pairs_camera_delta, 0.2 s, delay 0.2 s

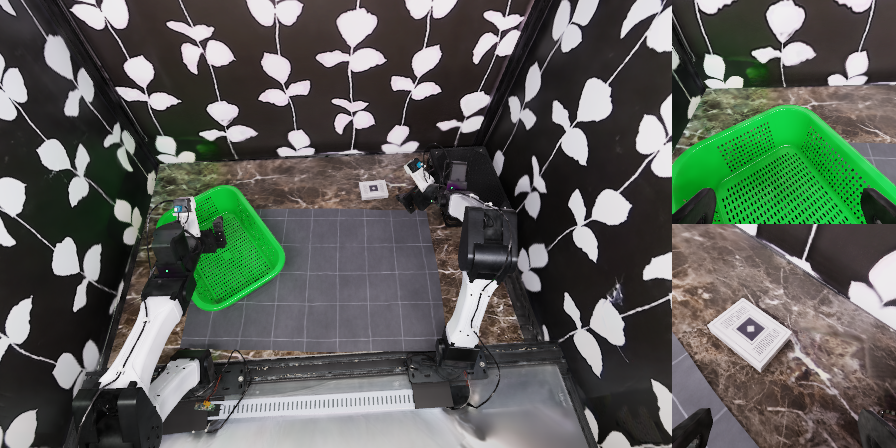R 232 -113 1123, -51 -23 83, 73 -63 27, 93. L -342 -6 907, -5 -59 81, 100 -4 3, 93. Camera 979, 0 -54 -84

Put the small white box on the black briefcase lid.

R: position x=-41 y=-23 z=+44 rotation rx=-7.8 ry=-16.5 rz=-24.8 | L: position x=+0 y=+0 z=+0
